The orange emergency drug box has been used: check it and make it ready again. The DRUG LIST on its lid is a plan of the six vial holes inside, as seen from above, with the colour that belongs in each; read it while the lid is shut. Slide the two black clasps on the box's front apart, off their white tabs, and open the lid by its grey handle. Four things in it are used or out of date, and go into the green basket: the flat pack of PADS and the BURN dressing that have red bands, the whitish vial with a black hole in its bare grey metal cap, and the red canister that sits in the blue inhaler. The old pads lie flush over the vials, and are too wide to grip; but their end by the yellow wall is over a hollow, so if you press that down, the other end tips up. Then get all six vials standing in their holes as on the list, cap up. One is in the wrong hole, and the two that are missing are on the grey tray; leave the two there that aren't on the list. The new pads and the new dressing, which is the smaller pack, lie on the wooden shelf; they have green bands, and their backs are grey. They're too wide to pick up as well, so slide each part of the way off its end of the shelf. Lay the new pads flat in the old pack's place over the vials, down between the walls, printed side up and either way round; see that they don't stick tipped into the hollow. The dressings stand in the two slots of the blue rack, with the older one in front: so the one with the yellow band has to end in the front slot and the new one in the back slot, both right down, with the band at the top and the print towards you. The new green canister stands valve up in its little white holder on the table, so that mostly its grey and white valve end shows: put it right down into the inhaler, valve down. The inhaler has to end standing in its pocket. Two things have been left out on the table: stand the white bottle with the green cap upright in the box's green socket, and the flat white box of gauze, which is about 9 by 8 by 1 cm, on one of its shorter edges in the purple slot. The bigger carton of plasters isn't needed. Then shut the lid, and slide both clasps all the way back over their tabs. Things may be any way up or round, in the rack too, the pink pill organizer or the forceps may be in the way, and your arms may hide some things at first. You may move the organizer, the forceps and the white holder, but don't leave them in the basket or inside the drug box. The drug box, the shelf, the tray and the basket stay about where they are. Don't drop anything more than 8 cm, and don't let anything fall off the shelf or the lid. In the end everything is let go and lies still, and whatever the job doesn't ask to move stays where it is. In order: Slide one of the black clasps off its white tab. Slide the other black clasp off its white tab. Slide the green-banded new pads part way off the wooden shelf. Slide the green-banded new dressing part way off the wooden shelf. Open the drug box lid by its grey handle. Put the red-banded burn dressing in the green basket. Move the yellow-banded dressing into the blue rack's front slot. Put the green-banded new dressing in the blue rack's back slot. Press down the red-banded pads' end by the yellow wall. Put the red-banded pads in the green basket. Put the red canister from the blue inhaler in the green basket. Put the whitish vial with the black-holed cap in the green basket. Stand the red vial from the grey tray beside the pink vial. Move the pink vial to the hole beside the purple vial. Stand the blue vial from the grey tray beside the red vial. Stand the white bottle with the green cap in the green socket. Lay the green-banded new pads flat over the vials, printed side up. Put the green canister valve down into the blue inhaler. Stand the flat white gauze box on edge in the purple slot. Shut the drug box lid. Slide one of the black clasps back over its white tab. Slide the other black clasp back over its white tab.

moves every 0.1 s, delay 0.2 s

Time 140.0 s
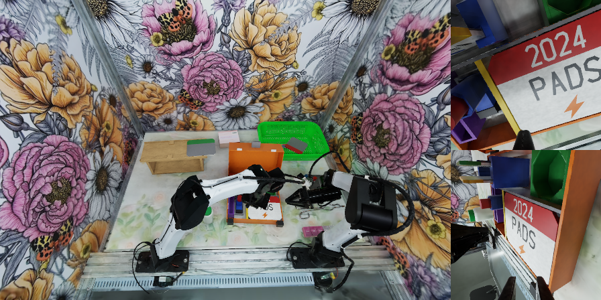C550 R567697342414552504552586501019 L531697339503600509591501459000

R493496501500502503500
R495494501501502503500
R497493501501502503500
R497492500501501503500
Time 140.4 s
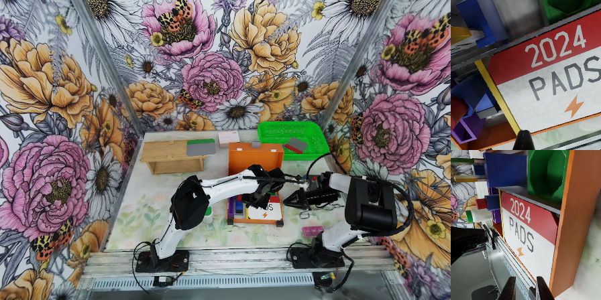C550 R565699342415552504552586499019 L531697339503600509591501459000

R497492500500501503500
R497492500500501503500
R497493500500501503500
R498494499
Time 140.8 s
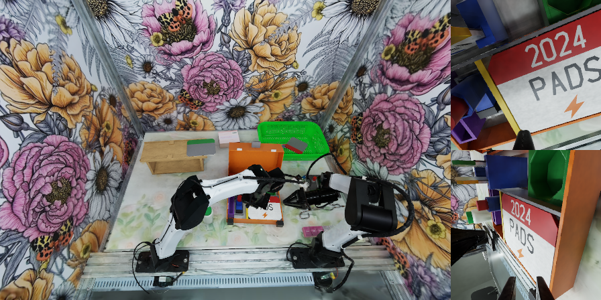C550 R565698342414551505551586500019 L531697339503600509591501459000

R498496499
R499498498
hold
hold
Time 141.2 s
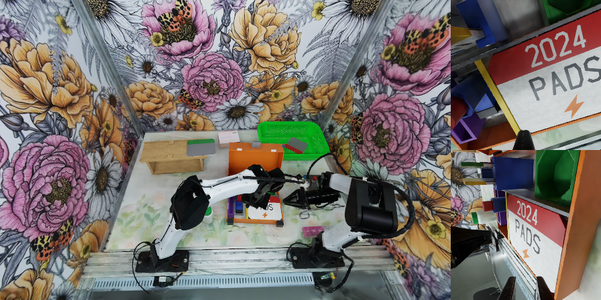C550 R565697342413549505549587499019 L531697339503600509591501459000

hold
hold
hold
L501509501
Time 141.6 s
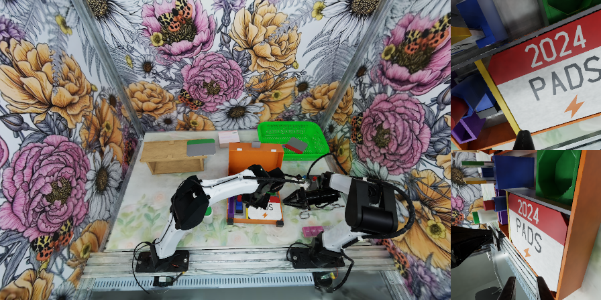C550 R564697342413549505549587499019 L531697339503600509591501459000

L502519502501501498500
L502526503
L504526504
L508514506502500496500
L509512507502500496500
